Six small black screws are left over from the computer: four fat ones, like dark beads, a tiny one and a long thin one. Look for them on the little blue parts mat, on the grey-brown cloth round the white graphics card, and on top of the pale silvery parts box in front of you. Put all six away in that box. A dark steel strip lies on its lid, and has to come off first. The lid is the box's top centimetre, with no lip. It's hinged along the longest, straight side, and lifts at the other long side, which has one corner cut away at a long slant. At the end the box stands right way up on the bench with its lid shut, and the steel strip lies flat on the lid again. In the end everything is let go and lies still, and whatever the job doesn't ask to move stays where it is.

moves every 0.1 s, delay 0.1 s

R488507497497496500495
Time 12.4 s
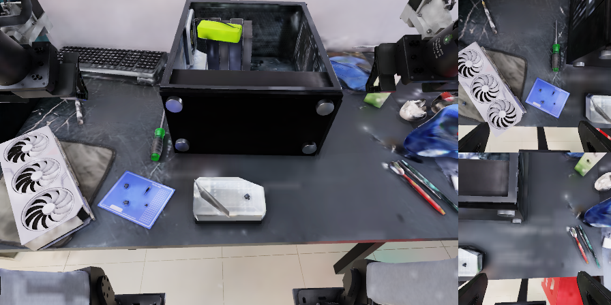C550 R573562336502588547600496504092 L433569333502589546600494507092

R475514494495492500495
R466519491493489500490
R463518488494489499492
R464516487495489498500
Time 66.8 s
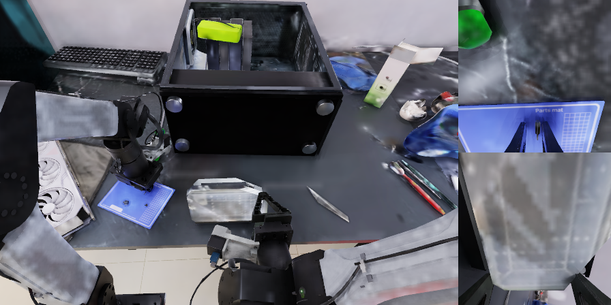C550 R518617310493524597497403523080 L451641332505600503591497460015

L501502497499500500493
L501502497498500500495
L501502497498500500495
L502502498499500499495
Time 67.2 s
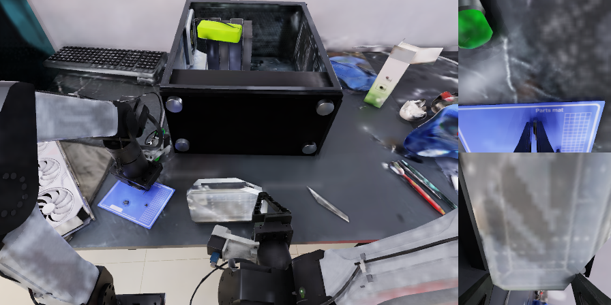C550 R518617310493524597497403523080 L451641332505600503591497460004

L502502498
L502502497
L502502497
L502502497498500499506
L502502497
L502502498
L504485505502501499500
L507468513506502499500
L508455510507500499500
L510442513511498498500
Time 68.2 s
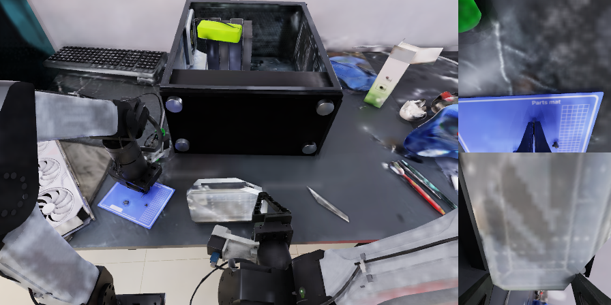C550 R518617310493524597497403523080 L451639329504600498591495460003

L515443503511493498500
L521450493509489498500
L521461491507488499500
L529468497504485499500
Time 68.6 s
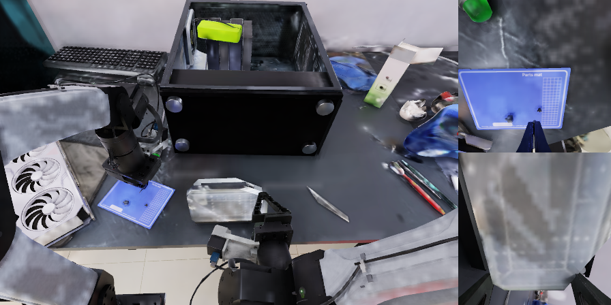C550 R518617310493524597497403523080 L455627324505600500594495465003

L538473502502483500500
L541475507502482500500
L542479509500481500500
L543481508499481501500
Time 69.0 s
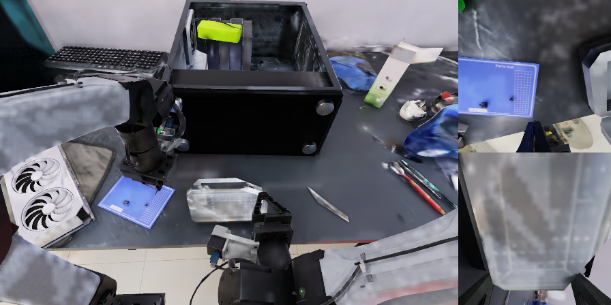C550 R518617310493524597497403523080 L467624322504600494597495478003

L547482509499482500500
L549483509500484500500
L550485509500485499500
L550486508500487499500
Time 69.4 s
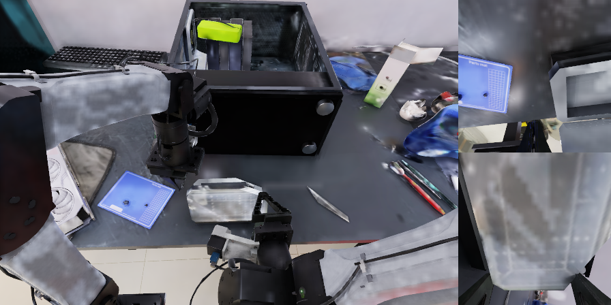C550 R518617310493524597497403523080 L480623323500599488599499490003

L551488508500488498500
L553490508500489497500
L545490506501491497500
L534499503501493497500
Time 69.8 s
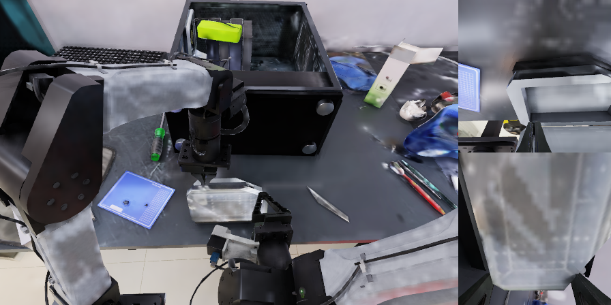C550 R518617310493524597497403523080 L494624324499599483600500498003

L524506502502495497500
L519507502503496497500
L514508499502498497500
L509508496
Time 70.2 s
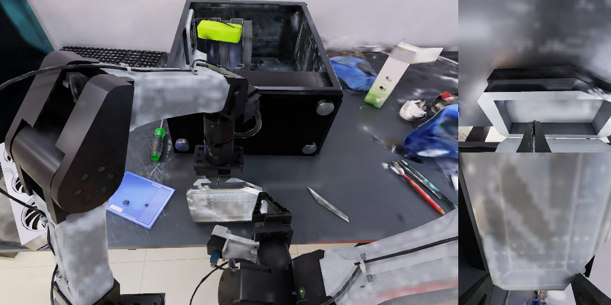C550 R518617310493524597497403523080 L498628325501599484600499502003

L507508495
L507505496
L508503496
L508503497
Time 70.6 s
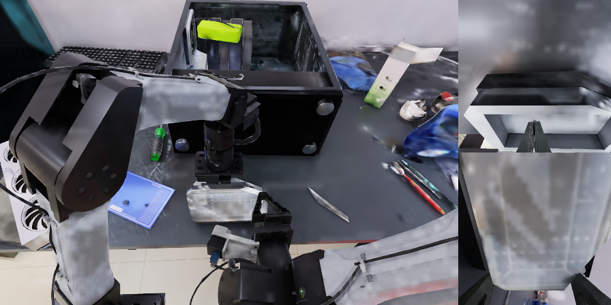C550 R518617310493524597497403523080 L498633324501599484600499503003

L508503497
L508503497
L508502497
L508500498
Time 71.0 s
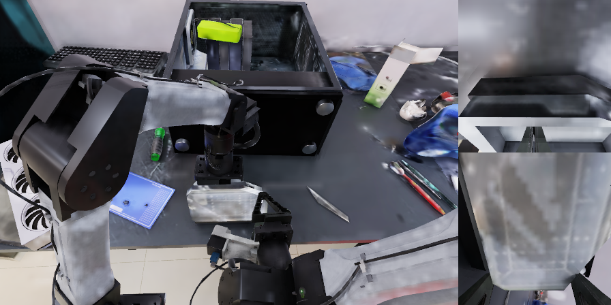C550 R518617310493524597497403523080 L498635323501599483600499503003

L508497499
L508496500
L508495500
L507495500
L507495500
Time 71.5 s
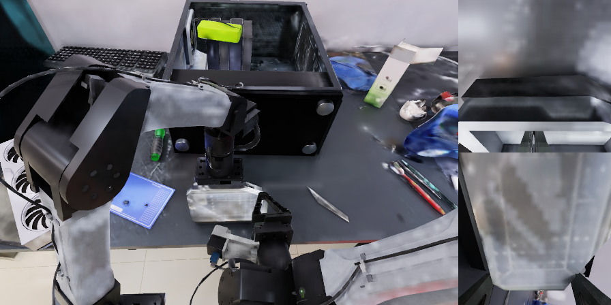C550 R518617310493523597497403523080 L498636323502598483600499503003

L506495500
L505495501
L504495502
L503495503
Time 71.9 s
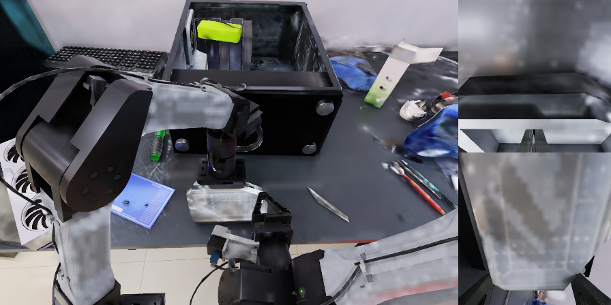C550 R518617310493523597497403523080 L499636322502598483600499503003

L503495503
L502496503
L502496503
L502496503
L502496503
L502496502
L501497502
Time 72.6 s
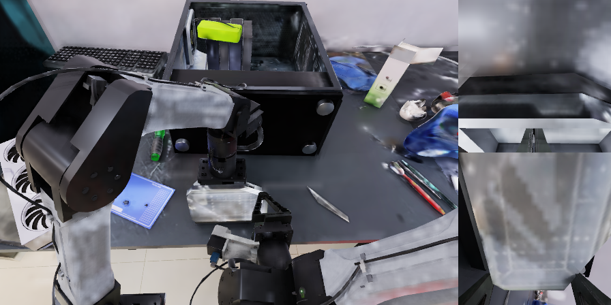C550 R518617310493523597497403523080 L500636323502599483600498503003

L501497501
L501498501
L500498501
hold
hold
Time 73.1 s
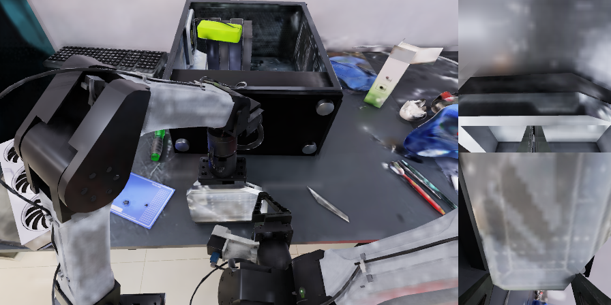C550 R518617310493523597497403523080 L500635323503599484600498503003

hold
hold
L500500500500500500517
L500500500500500500517
L500500500500500500510
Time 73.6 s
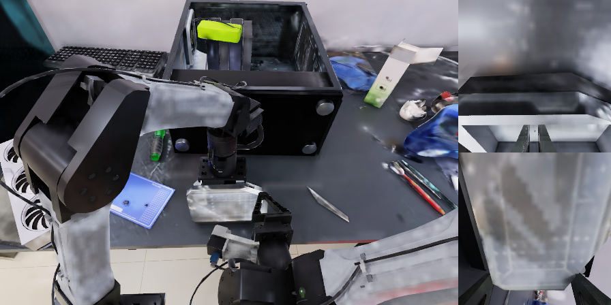C550 R518617310493523597497403523080 L500635323503599484600498503019

hold
hold
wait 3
L502483508503499498500
L505466516506498496500
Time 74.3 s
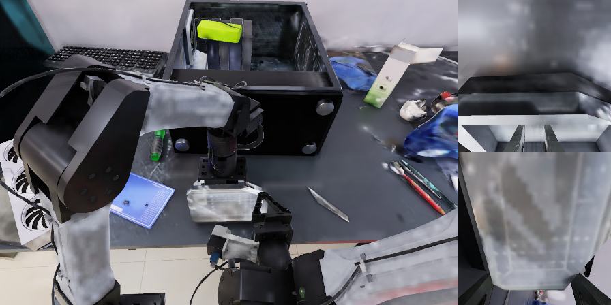C550 R518617310493523597497403523080 L500634324503599485600497503020

L503456516506498496500
L499456511504499498500
L482471504502495500508
L468485502501491502508
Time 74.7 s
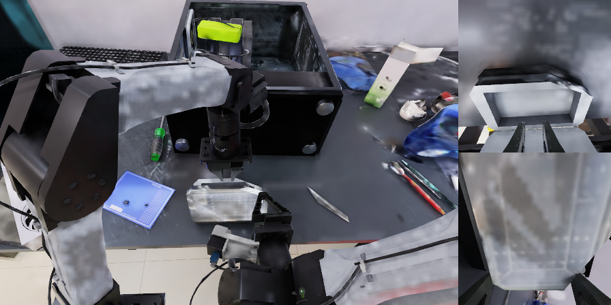C550 R518617310493523597497403523080 L503619327508599491600492503024

L455497498500488503516
L448508492499486505513
L445514490498485506506
L459513493498488505500
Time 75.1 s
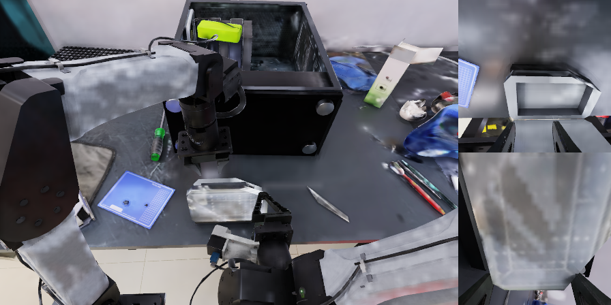C550 R518617310493523597497403523080 L490616327510599495598491516039

L459513493499486505506
L457514491499483505506
L458514490498483506500
L458514491498481506500
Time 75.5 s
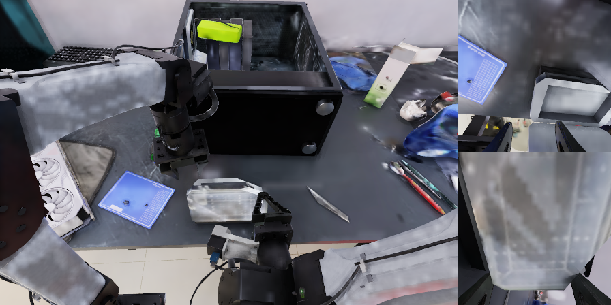C550 R518617310493523597497403523080 L479617327510600498595491530045

L457515490497478506500
L454516488497475506500
L455514488498473506500
L457512489498473506500
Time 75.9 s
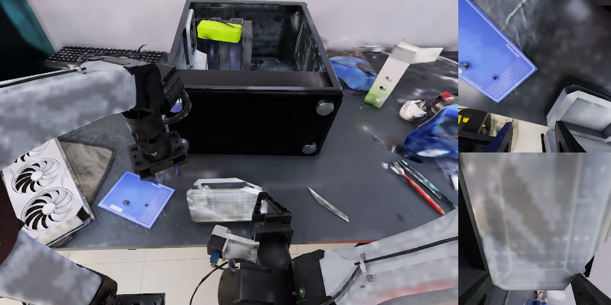C550 R518617310493523597497403523080 L468619326508600501586492550045

L457511489498472506500
L458511490498472506500
L458512489497472505500
L458512489497472505500
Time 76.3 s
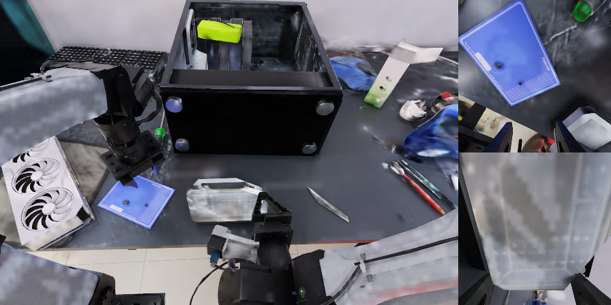C550 R518617310493523597497403523080 L457619326505600506570493571045

L458512488497472505500
L464520488497475505500
L470527488496479505500
L477528486494484504500
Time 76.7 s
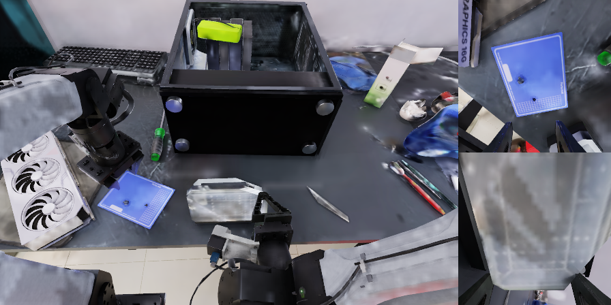C550 R518617310493523597497403523080 L446621327501600509550491586045

L484528486494490504500
L490528487494494503500
L492528486493496503500
L493526486492496502500
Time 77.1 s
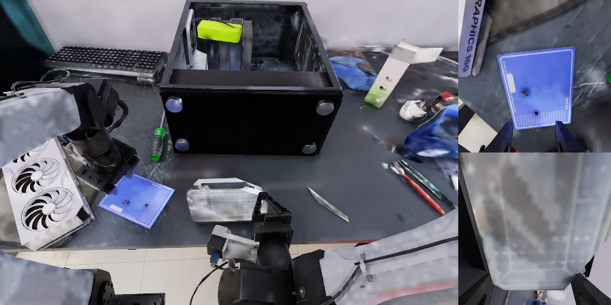C550 R518617310493523597497403523080 L444625327499599511545490589045

L493525486492496502500
L493525486492496502500
L493525485492497502500
L493525485492497502500
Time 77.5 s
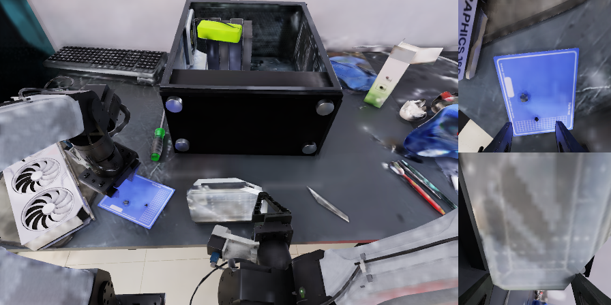C550 R518617310493523597497403523080 L444628328499599511545490589045

L493523485491497502500
L493519485491497502500
L493517485492497502500
L493516486493497502500
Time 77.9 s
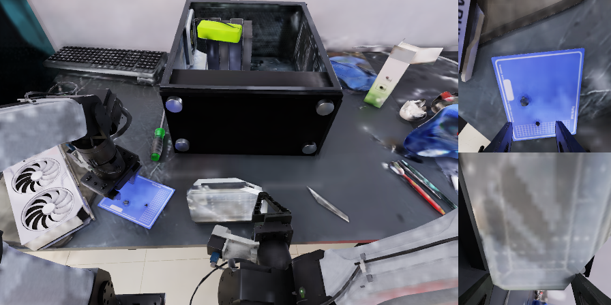C550 R518617310493523597497403523080 L444630327499599510545491589045

L493516486493497502500
L493515485493497502500
L494512488494497502500
L496507493496498502500
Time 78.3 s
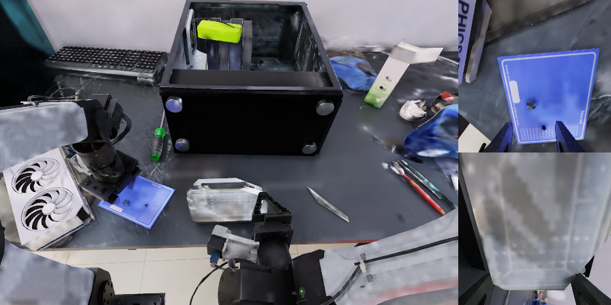C550 R518617310493523597497403523080 L443633324498600506543496590045

L498503497
L499502498
hold
hold
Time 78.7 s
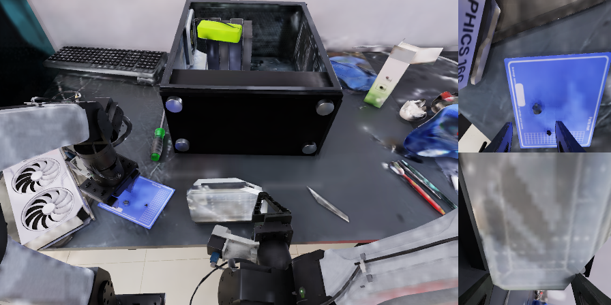C550 R518617310493523597497403523080 L442634324497600504542498591045

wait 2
L501505501500498499495
L502510502500496499495
L502512502500495499500
L502511502500495500500
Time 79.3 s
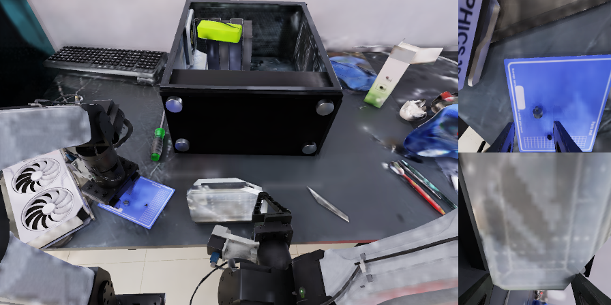C550 R518617310493523597497403523080 L442637324497600503539499592041

L502506502501496500500
L502505502
L502506502
L502508502
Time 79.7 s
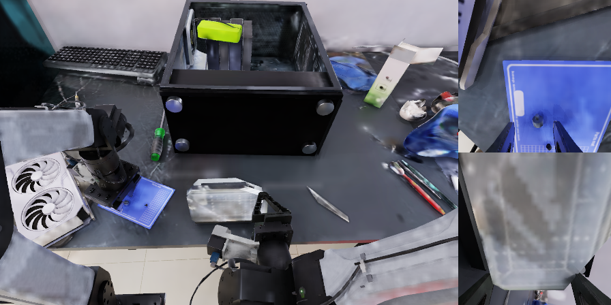C550 R518617310493523597497403523080 L442639324497600503535498594041

L502508501
L502505501
L502502501
L502501502
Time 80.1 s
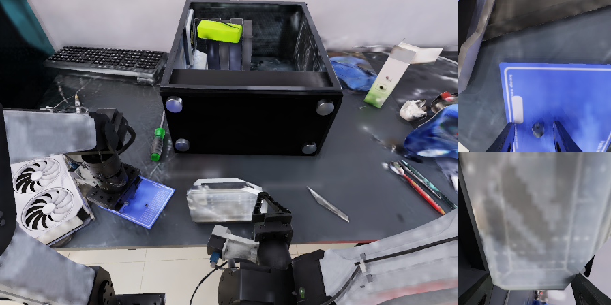C550 R518617310493523597497403523080 L442641324497600503535498594041

L502501502
L502500502
L502501502
L501501502
L501500501
L501500501500500500495
L501501501500500500495
L501500501500500500492
L501500500500501500492
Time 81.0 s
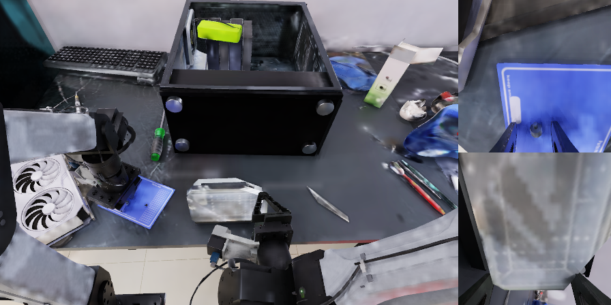C550 R518617310493523597497403523080 L442641325497600504535497594033

L500500499499501500492
L500500498499501500492
L500500499499501500492
L500500499500501500492
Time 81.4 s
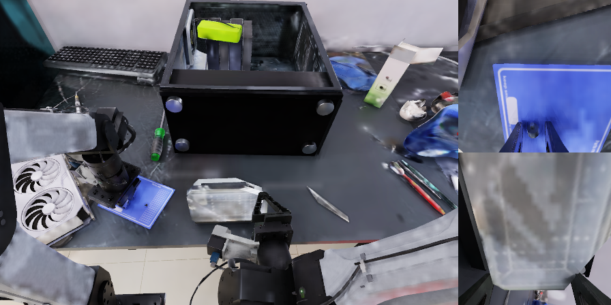C550 R518617310493523597497403523080 L442641325497600505535496594021

L500500499499500500492
L500500498499500500492
L500500499499500500493
L500500499500500500495
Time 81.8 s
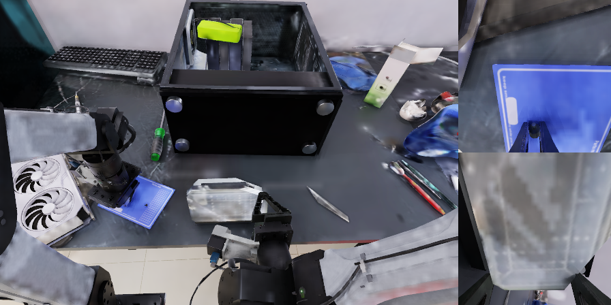C550 R518617310493523597497403523080 L442641325497600505535497594011

L500500499500500500495
L500500499500500500495
L500500499500500500495
L500500499500500500506
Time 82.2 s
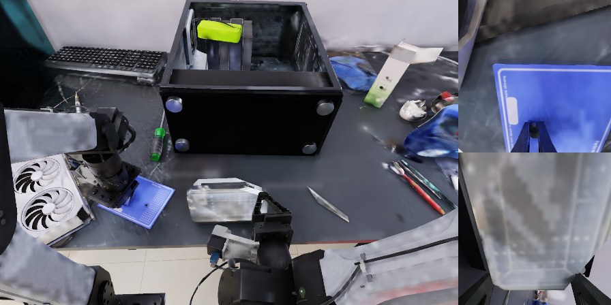C550 R518617310493523597497403523080 L442641325497600505535497594010

hold
L500484507503500500500
L500468515507500500500
L502454518509502500500
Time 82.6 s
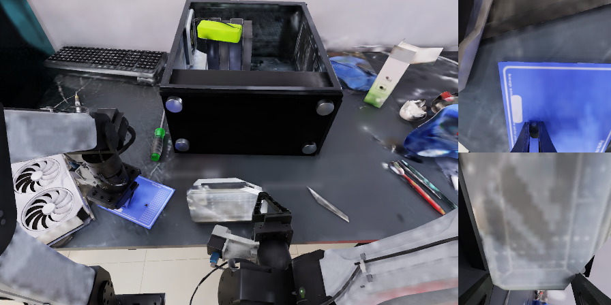C550 R518617310493523597497403523080 L442640322497600499535502594010

L504443525513504500500
L514452521510511499500
L524465518507518498500
L530478514505522497500
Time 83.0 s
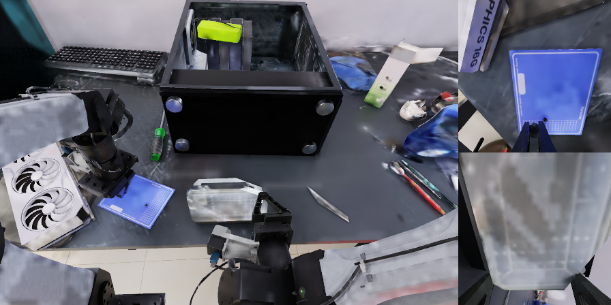C550 R518617310493523597497403523080 L446628324497600503543499590010

L532483513504524495500
L533486512503524495500
L535486512502525494500
L537488511501525494500
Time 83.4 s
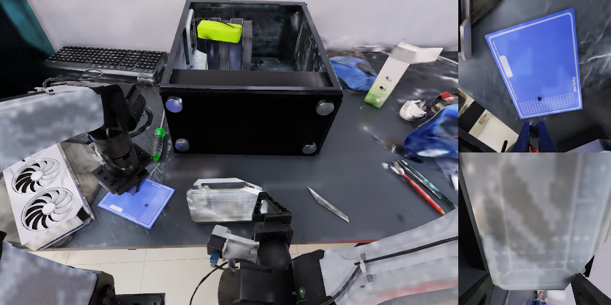C550 R518617310493523597497403523080 L454626323498600500564501577010

L537489511500525493500
L538488511500526493500
L539488511500526493500
L542487512501526492500
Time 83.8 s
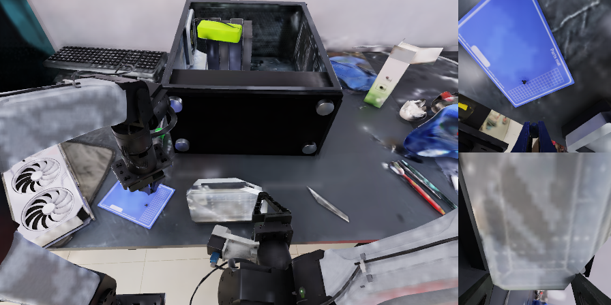C550 R518617310493523597497403523080 L464625322499600495582504557010

L543486512501525492500
L548485512500525492500
L552485513500524492500
L540488512501517492500
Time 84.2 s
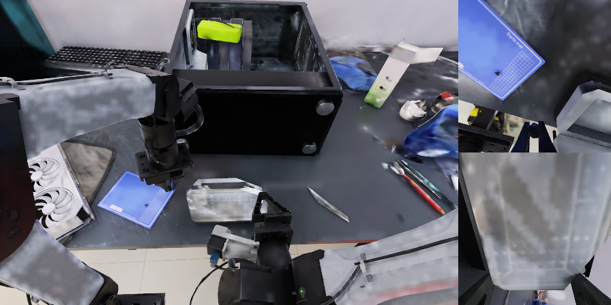C550 R518617310493523597497403523080 L475623322499600491594504532010

L540490511501514493500
L544490510500513493500
L551490511500514493500
L552491510499513493500
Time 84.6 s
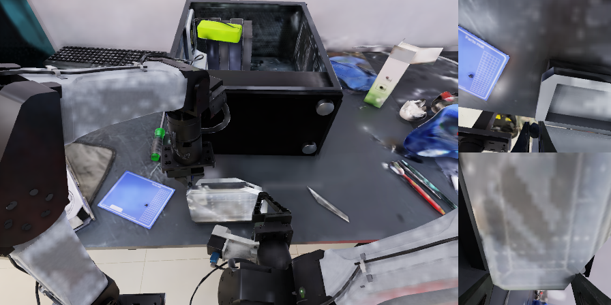C550 R518617310493523597497403523080 L486622323498599488598504517010

L553493510499512493500
L548494509499510493500
L537505506499507493500
L527512504500505493500
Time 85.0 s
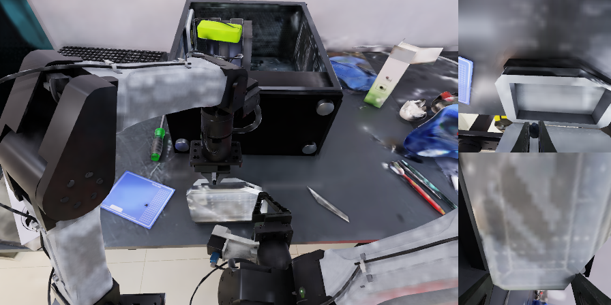C550 R518617310493523597497403523080 L497623324497599485600504505010

L521513504500503493500
L516514500500502494500
L511516497499501495500
L509515496498501496500
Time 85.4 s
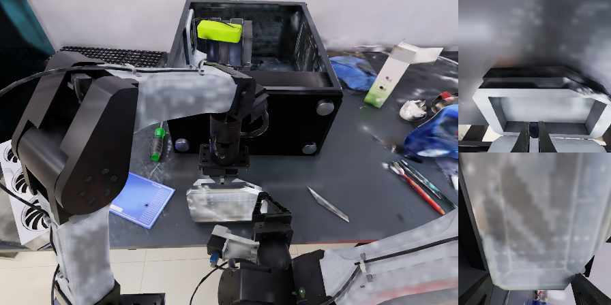C550 R518617310493523597497403523080 L500628325499599486600501503010

L509511497498500496500
L509509498499500496500
L510508498499500496500
L509509498499500496500
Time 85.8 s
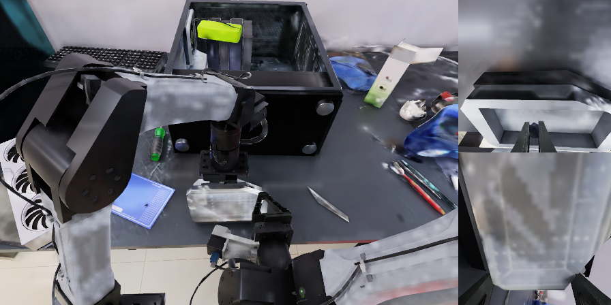C550 R518617310493523597497403523080 L500632324498599486600502503010

L509509499499500496500
L509509498499500496500
L509506499499500496500
L509503499499500496500
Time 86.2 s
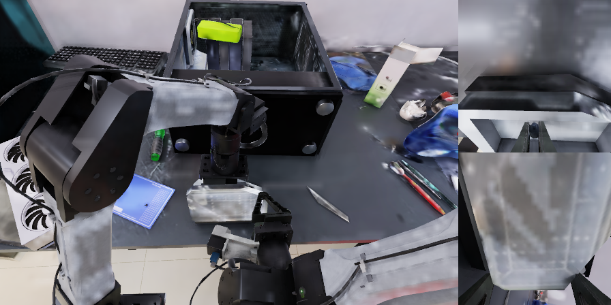C550 R518617310493523597497403523079 L500634324498599485600502502010

L509501500499500495500
L509501500500500495500
L509501500499500495500
L507499499499500497500
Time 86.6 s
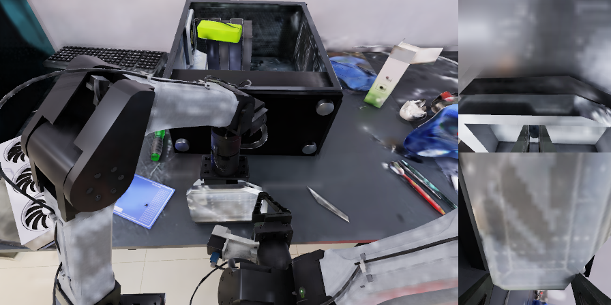C550 R518617310493523597497403523079 L501635324500599485600500503010

L506499500
L504499501
L503499501
L502499502
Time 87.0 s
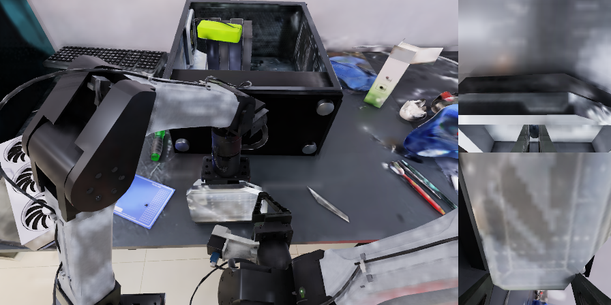C550 R518617310493523597497403523079 L502635323502599484600499503010

L502499502
L501498502
L501498502
L501499502
L501499502
L501498502
L501499502
L501499502
hold
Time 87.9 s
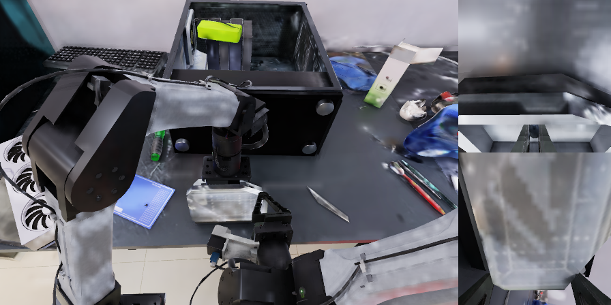C550 R518617310493523597497403523079 L502635323502599485600498502010

hold
L501499501500500500515
L500500500500500500515
L500500500500500500508
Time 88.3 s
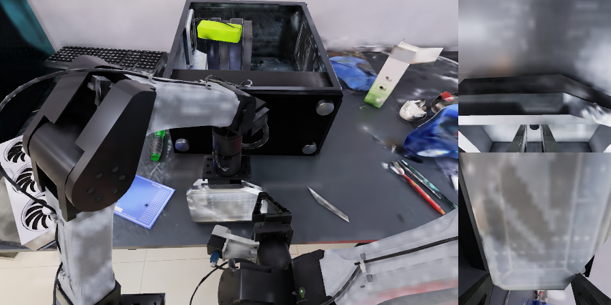C550 R518617310493523597497403523079 L502635324502599485600498502024

hold
hold
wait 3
L502483507503499497500
L504466514506498495500
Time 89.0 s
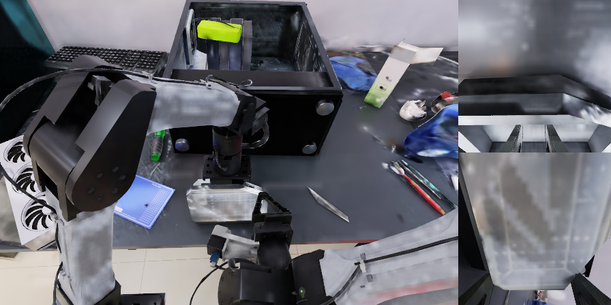C550 R518617310493523597497403523079 L502634324502599485600498502024

L504454516506498495500
L501449513505498496500
L487458508505496497505
L473469505506492497505
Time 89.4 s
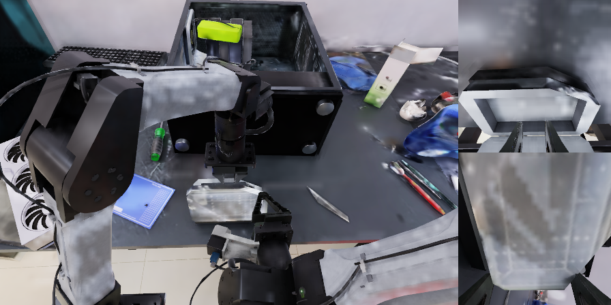C550 R518617310493523597497403523079 L504623326504599487600496503026

L459481502505489498509
L451492497503487500507
L448500494502486502500
L463501496502490502500
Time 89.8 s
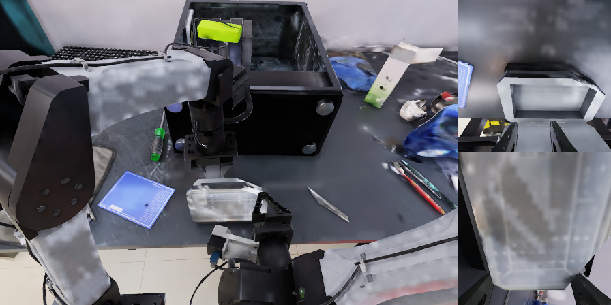C550 R518617310493523597497403523079 L492619327507599491599494514035

L462501495503487502500
L458503493504482503500
L462502493503483503500
L464502493503481504506
